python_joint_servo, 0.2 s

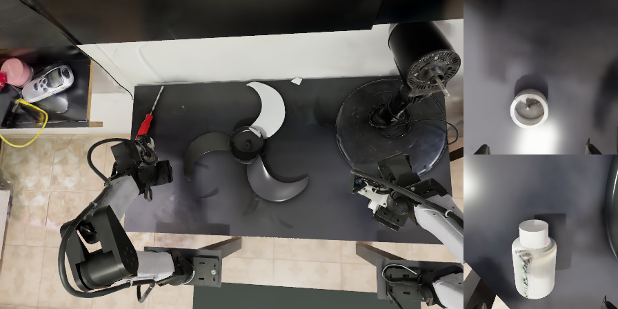R joints 22 88 37 -40 0 -41, 190 -231 89, -1 0 -100, 89 -45 -1, 76. L joints 22 99 38 -16 3 11, 273 414 64, 24 5 -97, 20 -98 0, 62. Camera 147 0 1081, 17 18 -97, 3 -98 -18
right.servo_j([0.383, 1.534, 0.637, -0.696, 0.001, -0.715])
right.gripper.move(0.076)
left.servo_j([0.390, 1.724, 0.670, -0.282, 0.055, 0.188])
left.gripper.move(0.062)

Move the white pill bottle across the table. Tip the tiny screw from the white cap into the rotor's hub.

right.servo_j([0.385, 1.534, 0.636, -0.695, 0.002, -0.710])
right.gripper.move(0.075)
left.servo_j([0.393, 1.724, 0.669, -0.280, 0.054, 0.185])
